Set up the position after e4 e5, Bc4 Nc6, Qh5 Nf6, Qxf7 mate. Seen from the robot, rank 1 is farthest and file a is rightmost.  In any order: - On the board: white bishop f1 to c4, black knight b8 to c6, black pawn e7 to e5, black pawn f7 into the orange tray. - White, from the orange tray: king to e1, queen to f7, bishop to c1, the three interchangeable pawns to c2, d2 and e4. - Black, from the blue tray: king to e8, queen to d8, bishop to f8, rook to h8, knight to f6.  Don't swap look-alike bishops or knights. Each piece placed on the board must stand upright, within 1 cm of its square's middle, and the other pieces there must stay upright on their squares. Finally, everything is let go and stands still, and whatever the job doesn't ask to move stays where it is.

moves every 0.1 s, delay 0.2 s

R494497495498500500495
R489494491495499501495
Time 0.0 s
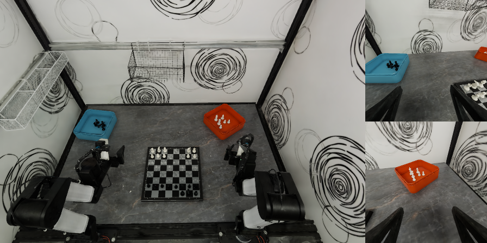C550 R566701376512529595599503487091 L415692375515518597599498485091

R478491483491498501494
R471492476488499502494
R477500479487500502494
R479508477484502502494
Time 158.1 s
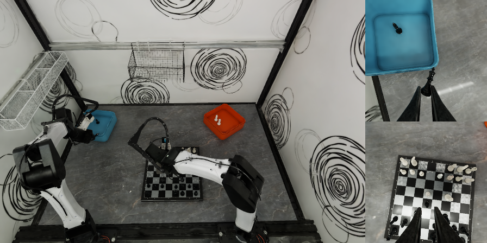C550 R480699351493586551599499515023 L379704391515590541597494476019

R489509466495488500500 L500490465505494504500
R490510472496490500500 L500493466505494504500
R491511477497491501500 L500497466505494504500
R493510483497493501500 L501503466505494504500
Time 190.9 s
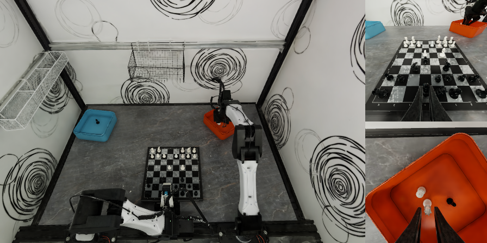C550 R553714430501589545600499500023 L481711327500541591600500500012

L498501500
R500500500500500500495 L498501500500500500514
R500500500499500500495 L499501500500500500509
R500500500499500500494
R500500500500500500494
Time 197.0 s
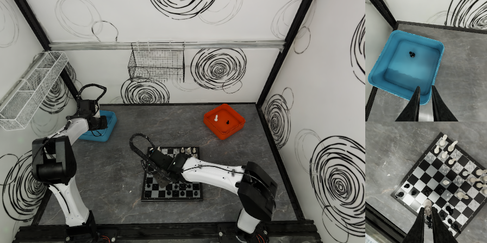C550 R476698337472590534577500564013 L384700415487580558598503518022

R497512497 L483494530501504496500
R499513498 L479495536502504496500
R499511498 L483494528503504496500
R500507498 L486497522502504496500
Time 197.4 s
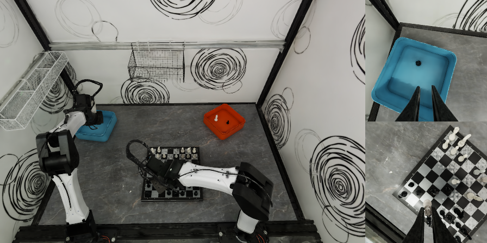C550 R473703334471590533576500565013 L376702423486582555598504519022

R500503499 L492496520502505496500
R501502499 L493494523504505497500
R501502498 L494495520504504497500
R502502498 L495494517504504497500
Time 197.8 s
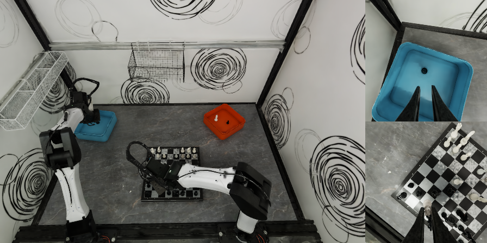C550 R473704333471590533576501564013 L370706428486584552598503520022

R502502498 L497490515505504497500
R502501499 L499489514506504497500
R502501499 L499490513506504497500
R502501499 L499491514507504497500
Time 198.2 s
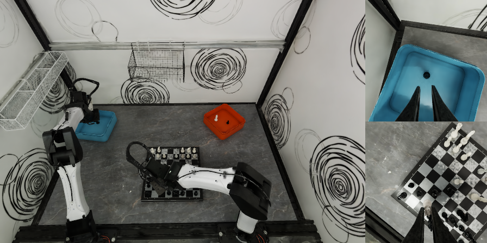C550 R473705333471590534577500564013 L368709430487586550598504520022

R502501499 L499492515507504497500
R502501499 L499492515507504497500
R502501499 L500489516508504497500
R502501499 L500486516508504497500
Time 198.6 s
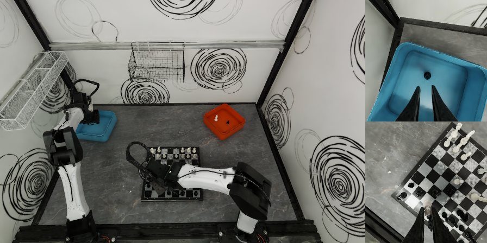C550 R473705333471590534577500564013 L367712430487586549598504520022

L500482516509504498500
L500481516509503498500
L500481516509503498500
L500481516509503498500
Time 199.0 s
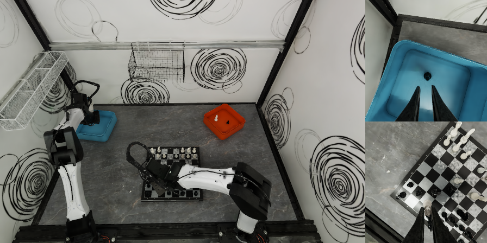C550 R473705333472590534577500564013 L367713430488587548598503519022

L500481516509503498500
L500481516509503498500
L500481516509503498500
L500483514508503498500
L500488510506503499500
L501494506504502499500
L501496504
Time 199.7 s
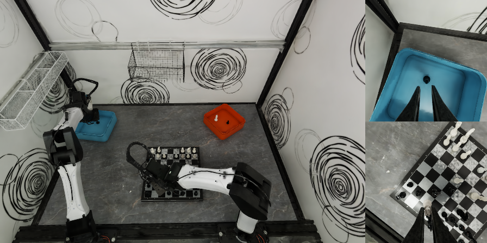C550 R473705333472590534577500564013 L367710433490585552598501518022

L501497503
L501497502
L500498502
L500498502
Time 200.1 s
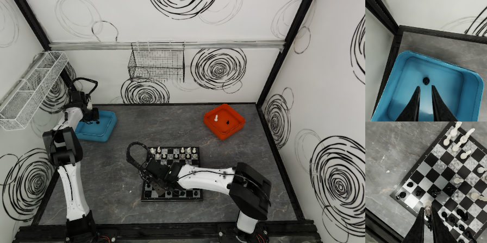C550 R473705333472590534577500564013 L367709434491584554598500517022

L500498502
L500498502
L500498502
L500498502
L500498501
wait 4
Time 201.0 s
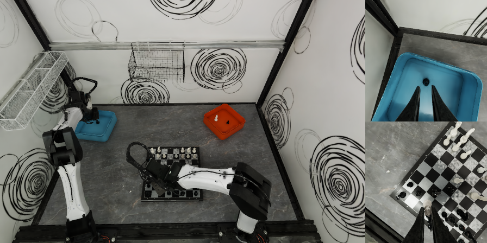C550 R473705333472590534577500564013 L367709434491583555599500517022

R500504500 L500508501
R499507500 L499515502
R499509500 L499519502
R497508501 L500525500
R497508501 L501527498497500499500
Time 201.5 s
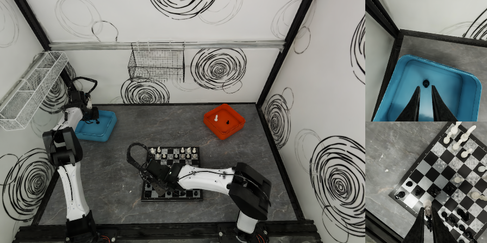C550 R474706333473590534577499564013 L367708436491582557599500517022

R497509501 L501524497
R498510501 L501521498
R498510501 L501519498
R498510501 L500519498
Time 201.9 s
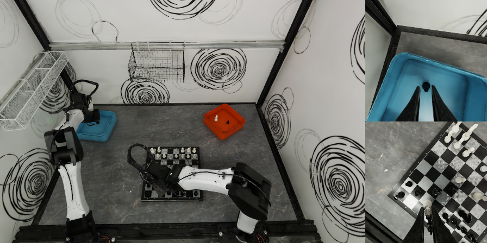C550 R474707333472590534577500564013 L367713436491582556599500517022

R498511501 L500520497
R498511501 L501518497
R498510501 L501515497
R498509501 L501512497
